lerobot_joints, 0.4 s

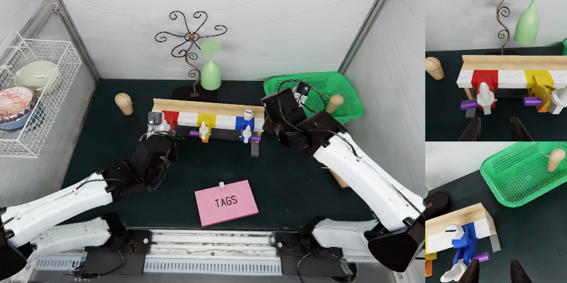R joints 37 70 74 -55 32 50, 298 -193 286, 74 -12 -66, -32 -93 -19, 34. L joints -52 54 39 -14 -43 -22, 272 154 241, 93 -7 -37, -7 -100 1, 33. Camera -153 -1 861, 54 1 -84, 2 -100 0
{"right_j1.pos": 36.9, "right_j2.pos": 70.5, "right_j3.pos": 73.7, "right_j4.pos": -55.1, "right_j5.pos": 32.5, "right_j6.pos": 49.6, "right_grip.pos": 37, "left_j1.pos": -51.8, "left_j2.pos": 54.5, "left_j3.pos": 39.2, "left_j4.pos": -14.5, "left_j5.pos": -43.4, "left_j6.pos": -21.8, "left_grip.pos": 36}

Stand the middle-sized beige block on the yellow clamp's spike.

{"right_j1.pos": 16.1, "right_j2.pos": 63.6, "right_j3.pos": 55.8, "right_j4.pos": -38.1, "right_j5.pos": 6.7, "right_j6.pos": 36.3, "right_grip.pos": 37, "left_j1.pos": -56.2, "left_j2.pos": 62.2, "left_j3.pos": 28.2, "left_j4.pos": -2.9, "left_j5.pos": -55.1, "left_j6.pos": -31.2, "left_grip.pos": 37}
